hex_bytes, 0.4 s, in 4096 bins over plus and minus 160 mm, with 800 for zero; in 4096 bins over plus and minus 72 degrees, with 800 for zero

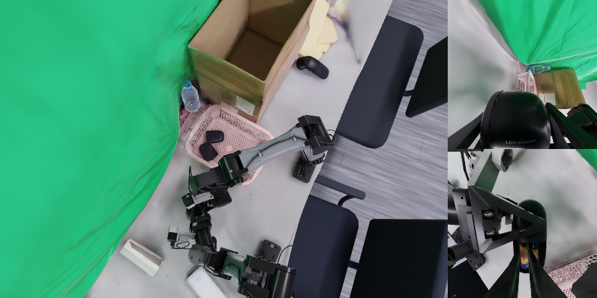R -45 1060 115, -26 91 -33, -42 21 89, 15. L -104 1096 95, -32 21 92, 14 -95 27, 76. Camera 1200, 0 96 27, 100 0 0

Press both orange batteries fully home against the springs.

7F67F3801800800800E078027FE7FE8007FF8009EC
